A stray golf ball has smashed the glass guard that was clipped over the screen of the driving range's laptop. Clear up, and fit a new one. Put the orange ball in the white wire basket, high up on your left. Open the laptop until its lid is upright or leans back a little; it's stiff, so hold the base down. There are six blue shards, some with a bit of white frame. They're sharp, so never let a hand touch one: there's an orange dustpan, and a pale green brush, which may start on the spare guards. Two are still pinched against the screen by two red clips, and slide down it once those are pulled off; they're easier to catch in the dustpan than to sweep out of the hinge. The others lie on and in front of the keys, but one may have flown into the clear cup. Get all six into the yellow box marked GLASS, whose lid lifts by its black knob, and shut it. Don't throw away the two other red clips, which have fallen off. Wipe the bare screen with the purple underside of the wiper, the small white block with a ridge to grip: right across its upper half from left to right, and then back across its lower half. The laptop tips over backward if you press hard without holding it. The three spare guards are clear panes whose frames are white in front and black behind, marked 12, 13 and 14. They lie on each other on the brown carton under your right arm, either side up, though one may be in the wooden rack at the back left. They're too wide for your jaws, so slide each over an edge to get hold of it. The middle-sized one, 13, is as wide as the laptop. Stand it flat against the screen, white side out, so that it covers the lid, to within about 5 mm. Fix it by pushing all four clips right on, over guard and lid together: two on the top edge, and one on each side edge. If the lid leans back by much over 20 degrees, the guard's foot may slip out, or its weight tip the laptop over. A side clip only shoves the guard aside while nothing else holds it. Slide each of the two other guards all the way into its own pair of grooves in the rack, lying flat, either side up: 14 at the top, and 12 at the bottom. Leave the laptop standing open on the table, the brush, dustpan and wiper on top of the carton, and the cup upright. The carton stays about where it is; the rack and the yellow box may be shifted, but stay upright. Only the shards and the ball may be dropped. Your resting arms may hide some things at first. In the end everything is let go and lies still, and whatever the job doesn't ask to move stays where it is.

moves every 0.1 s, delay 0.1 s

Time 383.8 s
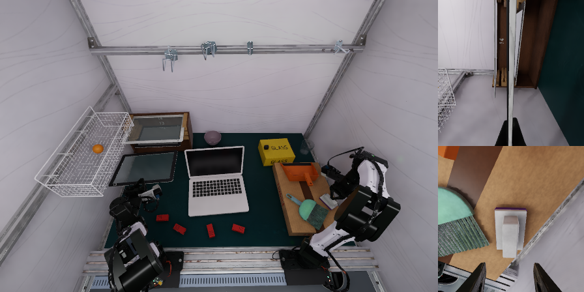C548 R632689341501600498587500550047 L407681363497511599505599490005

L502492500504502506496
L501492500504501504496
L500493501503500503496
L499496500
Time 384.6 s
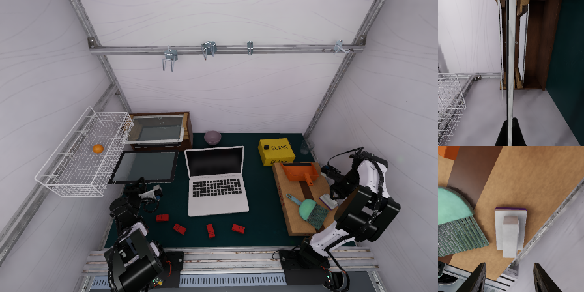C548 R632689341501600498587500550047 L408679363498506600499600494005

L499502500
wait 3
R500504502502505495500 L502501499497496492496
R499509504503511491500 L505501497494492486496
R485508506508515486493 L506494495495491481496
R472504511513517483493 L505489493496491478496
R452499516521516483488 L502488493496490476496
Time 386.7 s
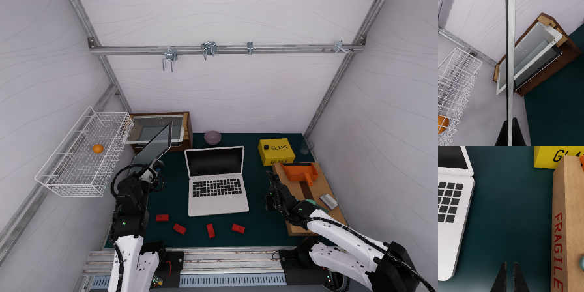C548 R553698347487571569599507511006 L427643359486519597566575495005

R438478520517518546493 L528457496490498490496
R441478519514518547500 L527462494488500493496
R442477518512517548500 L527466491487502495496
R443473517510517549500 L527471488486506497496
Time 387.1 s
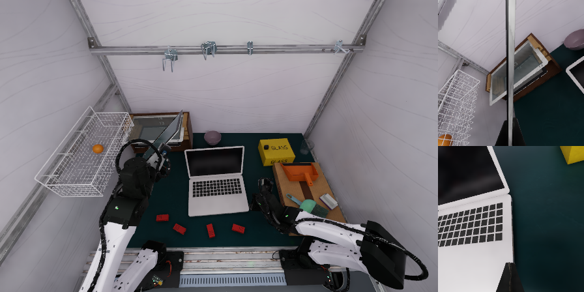C548 R535699348472559576591541502000 L439627361494529595571568484005

R442469517509517550500 L530475484485509498496
R444470515507516549500 L530482480483511499496
R445472515505516549500 L531485476482513499496
R446473514503515548500 L529492473481514500496
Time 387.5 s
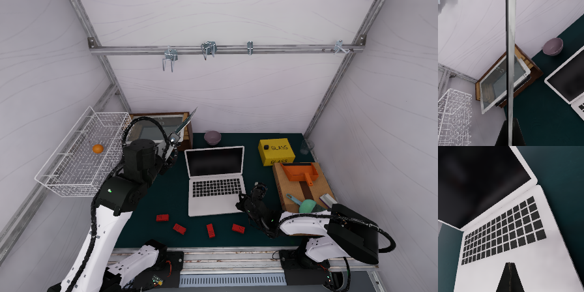C548 R519700350462547580570571492000 L451618359506541591569564466005

R447476512502514546500 L529499472480515500496
R454482510501512540500 L529510471479516501496
R461486508500510533500 L529517472479516502496
R473488508501508525500 L529525475479515504496
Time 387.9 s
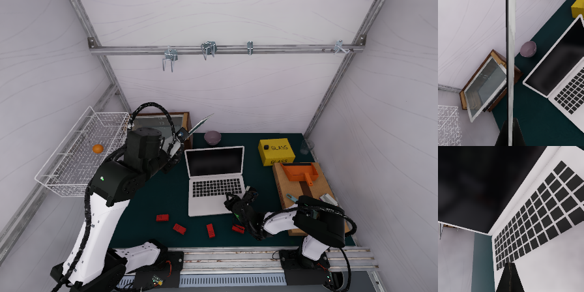C548 R505701351456536582543589484000 L462616354520555581562557446005

R480488507501507518500 L529529478480515506496
R488488507502505512500 L529538483480514510496
R492488506503504508500 L529544487481513513496
R494490505504504506500 L531546495484512515496
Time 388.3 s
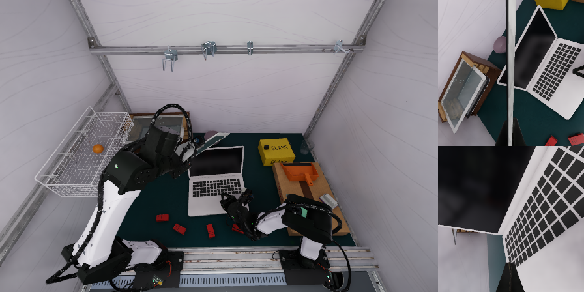C548 R502700352455533583532593481000 L472627351525571565547550427005

R495491505504504505500 L531547501487511517496
R495492505504503504500 L530551507489510519496
R495491504503503504500 L529551510491509521496
R496492503503502503500 L528547515494509522496
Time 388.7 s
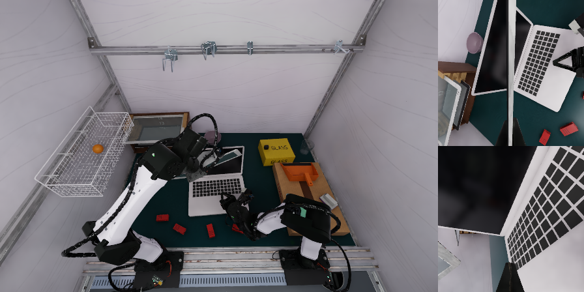C548 R501699352455531584530594481000 L485643353519584551530545416005

R497494502502502502500 L528543519497508521496
R499498501 L526543520496508520496
L523543519495508519496
L513534515493507515496
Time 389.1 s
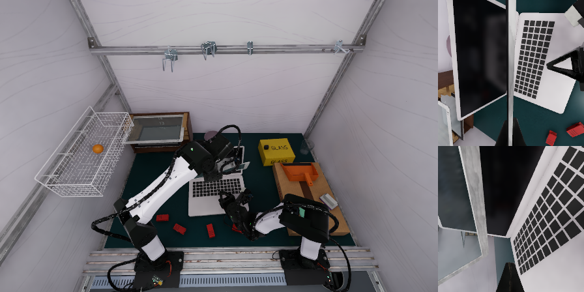C548 R501698353456528585527595483000 L496660359506590543514542410005

L505522512492506510496
L496508512492504506496
L492503512491503503496
L487507512489502504496
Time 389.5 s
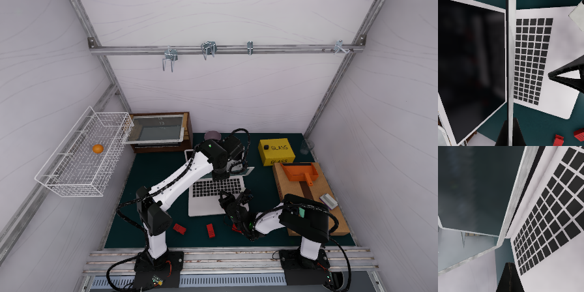C548 R501698353456528585527595483000 L500666366503592538508538408005

L486512509487502505496
L486516509487502505496
L486516510488501505496
L487511503490501504496
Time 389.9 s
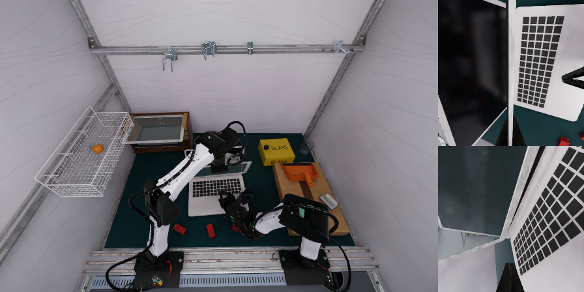C548 R501698353456528585527595483000 L498670373502595532509531405005

L490505496492502504496
L492501489493502504496
L493498488494502503496
L493500489495502503496
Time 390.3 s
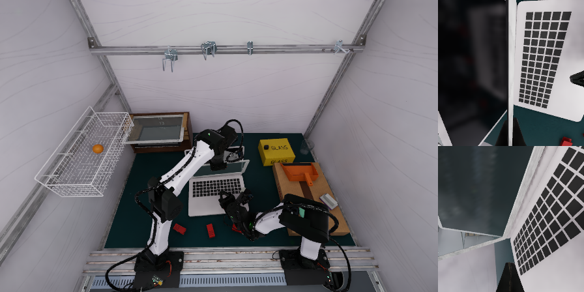C548 R501698353456528585527595483000 L497671375501595530509530405005

L492502489494502504496
L492502490495501504496
L493501492496501503496
L495501494497500502496
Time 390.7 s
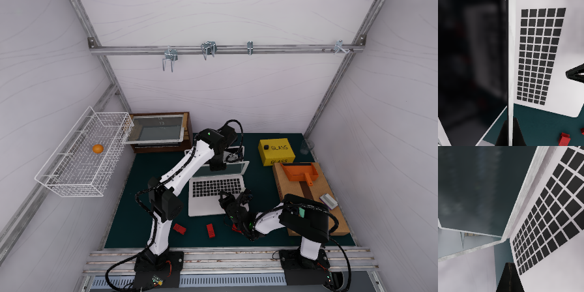C548 R501698353456529585528594483000 L496671373499596527507527404005

L497501497
hold
hold
hold
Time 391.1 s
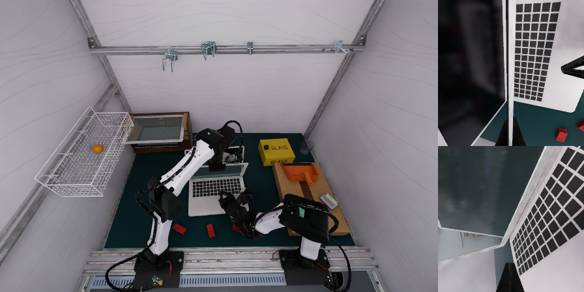C548 R501698353456529585528594483000 L495671372498597525506525403005

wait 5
R498501504499498498500 L502501504501500499496
R496502508499495496500 L503503506502501498496
R496497518499496496500 L503505508
R497492527500497497500 L503507509
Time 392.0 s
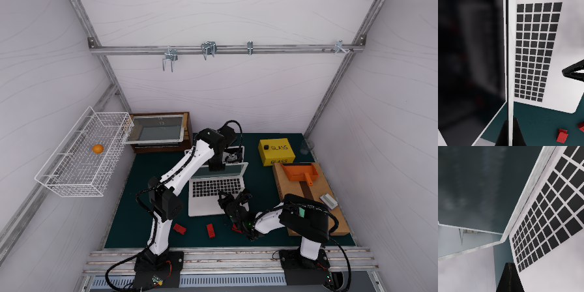C548 R499698354453530583529594482000 L495672374499597526507526404005

R498489532500499497500 L501508507500500499496
R498488532500498497500 L499510506
R498494521500498497500 L499510503
R500496519500499497500 L500509502
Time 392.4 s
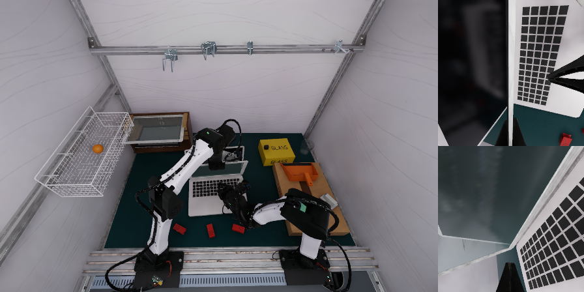C548 R498693364454530584529594482000 L495673376500596526508526404005

R501497517500499497500 L501506500
R501495519 L502504500
R501496517 L501505500
R502497515501501498500 L501505500
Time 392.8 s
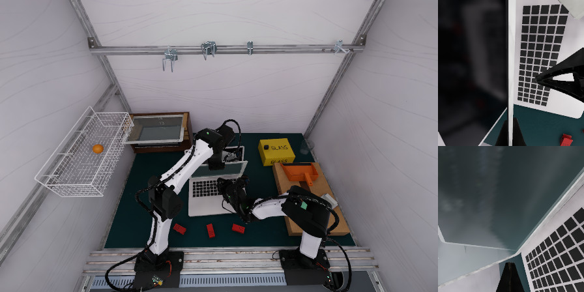C548 R498691369453530583529594482000 L495673376500596526508526404005

R501499512 L501504499
R501498512501501499500
R502497512
R503498510
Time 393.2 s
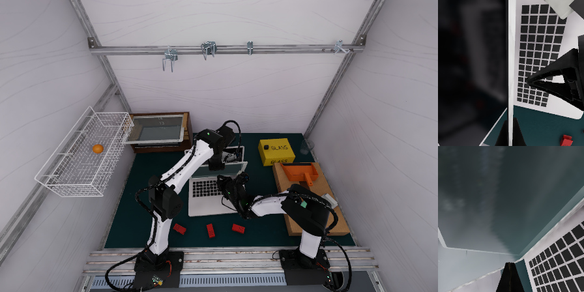C548 R498690371454530584528594482000 L495674376500597526507526404005

R502497509501501500500
R501496509501502500500
R501495509
R502497508
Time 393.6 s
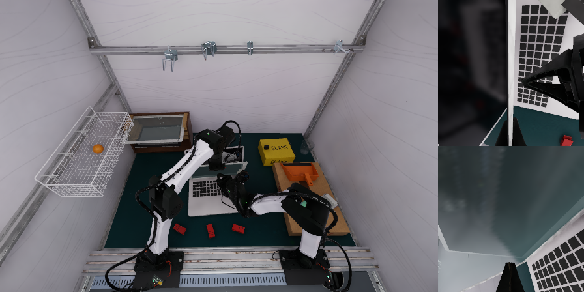C548 R497688373454529584527595483000 L495675376500597526507526404005

R504500506
R505501506
R504501505
R504501505
R503501504
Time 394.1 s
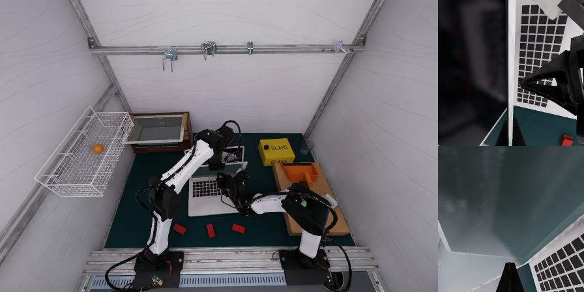C548 R497688373454529584527595483000 L495675376500597526507526404005

R502500503
R501499502
R501498502
hold
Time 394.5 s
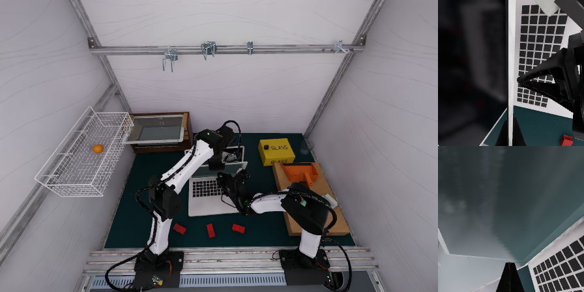C548 R498688374455529584528594482000 L495675376500597526507526404005

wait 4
L500501501
L500502502
L501504504
L502505505499500500496
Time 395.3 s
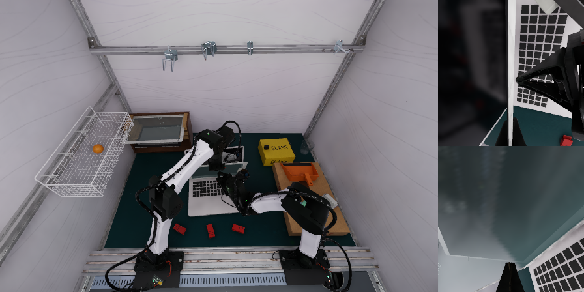C548 R498688374455529585528594483000 L495675376500597525507525404005

L502504505499500500522
L502504504499500500522
L502504505499500500516
L501505504
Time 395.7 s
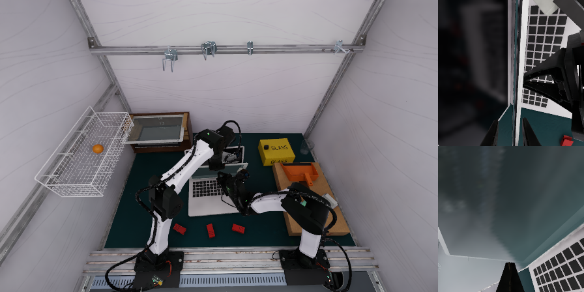C548 R498688374455529585528594483000 L495675376500597526507526404025

L501505504
L500506503
L499505503500499501500
L499503504
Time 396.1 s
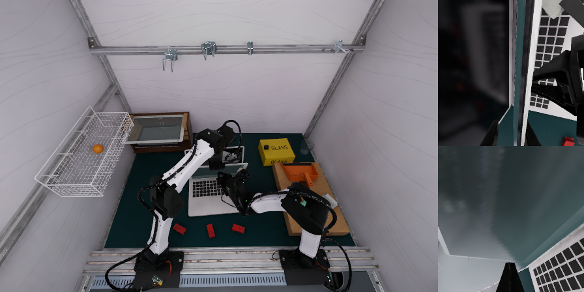C548 R498688374455529585528594483000 L496676377500597525507525403025

L498496504505499501500
L498491504508498501500
L497484501512498502509
L497474496516499502509
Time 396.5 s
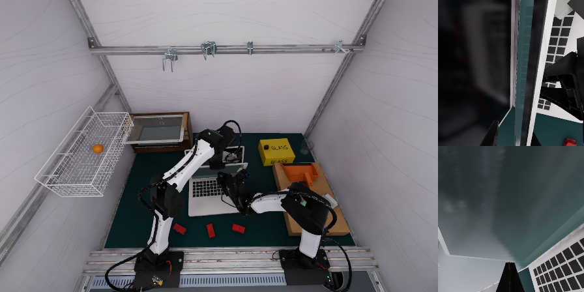C548 R498688374455529585528594483000 L495677378498596527507527404029

L497464491518499500511
L499458489520500499506
R499500499500499501500 L502464489517500497500
R498500499 L503473490513500497500
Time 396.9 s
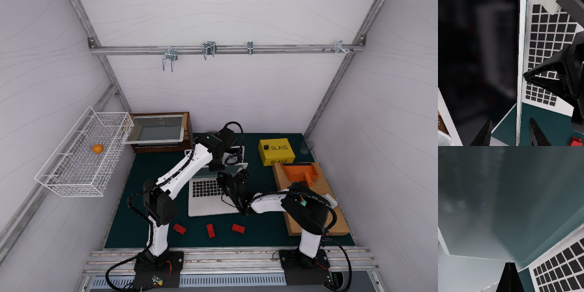C548 R498688374455529585528594483000 L495668375499591541505541409039

R498499503 L500483493508501496500
R498498507 L496488494504502494500
R498497511 L481486494502502492500
R498497513 L470482494502502489500
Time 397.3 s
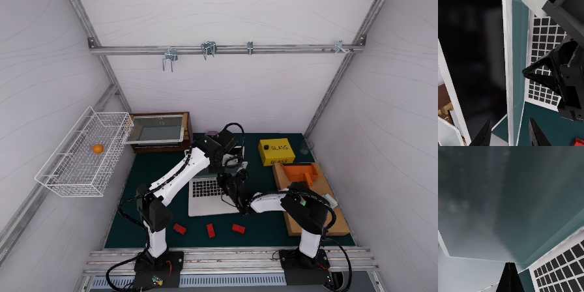C548 R498688376456528585527595483000 L495667372502590543504543410039

R497498512 L460478495503501487500
R497499511500498499500 L459476494504502487500
R496501506 L477481495504503490500
R497502504 L481485496504503492500
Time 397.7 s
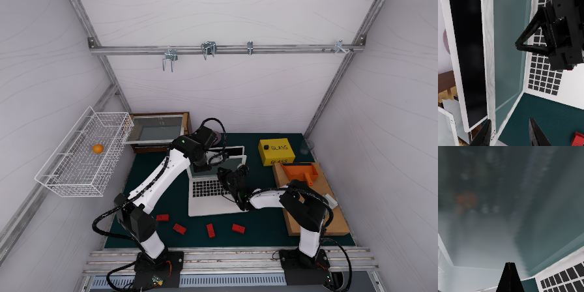C548 R498686381456527586526595484000 L479661372510589544511543410039

R496503503 L482490497504502493500
R497504504 L479492496504501493500
R497504503 L481489497505500494500
R497505503 L487487497505500495500
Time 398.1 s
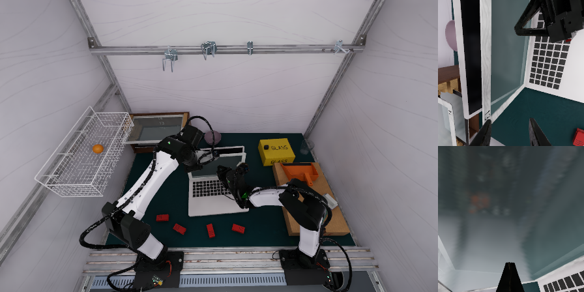C548 R498685383456526586526595484000 L472660371513589544514543411039

R497505503 L491489497505500496500
R496505503 L490492497504499496500
R497505502 L491493497504499497500
R496505503 L495492498504500497500
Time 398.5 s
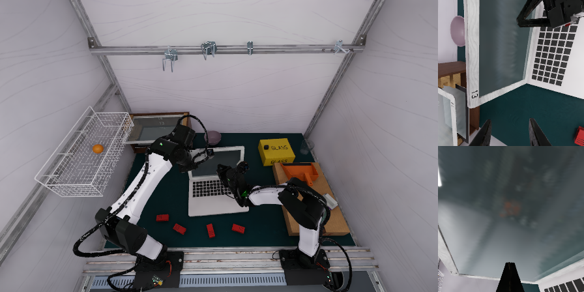C548 R498686384456526586526595484000 L468659371514588546516544411039

R497505504 L500493498503501498500
R497505504 L501494498503501498500
R498505504499499498500 L501494498503501498500
R497505505 L501494498503501498500
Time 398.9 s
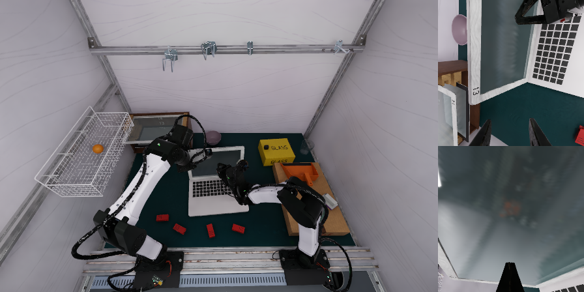C548 R498686386456526586526595484000 L468659371515587546516544412039

R497504504 L501495498503500498500
R498505502 L501496499
R499505500 L501498500
R498505499
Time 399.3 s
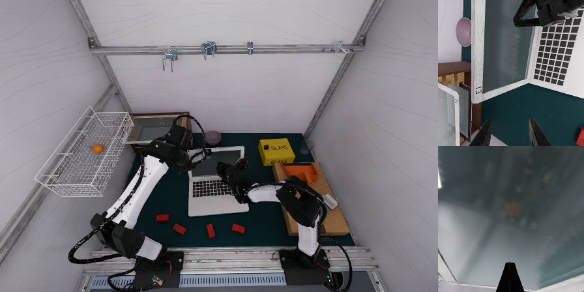C548 R498686388457526586526595484000 L468657371517586549516546413039

R497505498
R497505498
R498504498
R498503499
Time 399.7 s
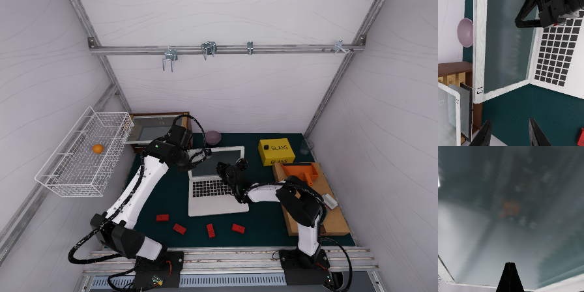C548 R498687388456527585527595484000 L468657371517586549516547413039

hold
hold
hold
hold
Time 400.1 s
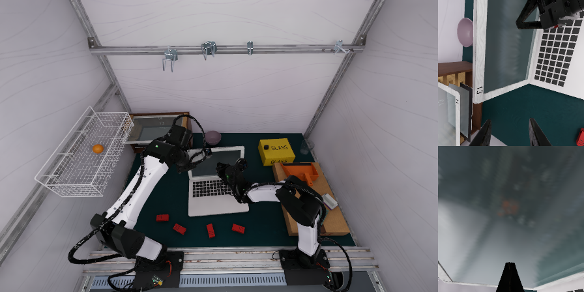C548 R497687388455528585528595483000 L468657371517586549517546413039

R506502492499501500500
R511504485498503500500
R514500475498502500500
R516491469
R504484479501501504500
